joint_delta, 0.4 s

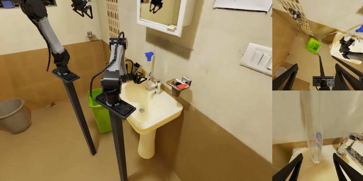R joints 36 160 64 70 63 22, 444 -91 81, 86 -48 -19, -49 -87 1, 77. L joints 13 78 99 -82 5 12, 283 279 493, 48 2 -88, -1 -100 -2, 93. Camera -319 -622 638, 63 50 -60, 62 -78 0

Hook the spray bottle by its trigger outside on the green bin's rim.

R464557563547444438501
